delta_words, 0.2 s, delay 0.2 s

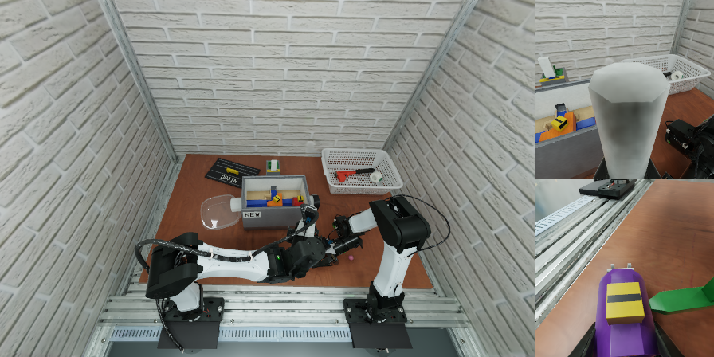R 187 842 307, -87 40 -31, -33 0 94, 45. L 144 627 361, 33 19 93, 94 -2 -33, 20. Camera 865, 1 76 65, 100 -2 0

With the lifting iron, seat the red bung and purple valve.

R right 0 tipaway 0 close 6 L right 1 down 2 near 3 cw 1 tipleft 1 close 14
